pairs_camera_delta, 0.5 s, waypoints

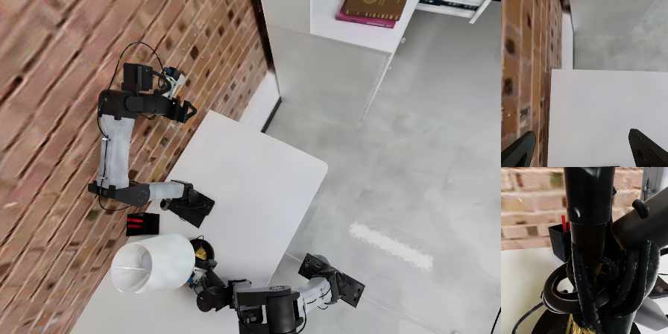R -220 325 843, -74 -50 44, 60 -80 9, 23. L -228 -204 802, 44 -17 88, 85 40 -35, 92. Camera 943, -24 -27 -93

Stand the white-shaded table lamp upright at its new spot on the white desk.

R: position x=-20 y=+36 z=+30 rotation rx=-1.0 ry=+0.8 rz=-6.6 grip=-23 | L: position x=+0 y=+0 z=+0
